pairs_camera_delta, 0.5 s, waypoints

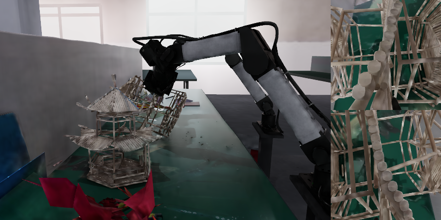R -26 -108 1234, -41 79 -46, -90 -44 6, 17. L -39 -65 1030, -18 38 91, 93 38 2, 12. Camera 349, 0 -98 -20

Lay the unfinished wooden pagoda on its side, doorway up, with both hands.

R: position x=+16 y=+16 z=+3 rotation rx=-0.4 ry=-1.2 rz=+3.7 grip=-13 | L: position x=+13 y=+13 z=+2 rotation rx=-0.7 ry=-1.1 rz=+4.8 grip=-12
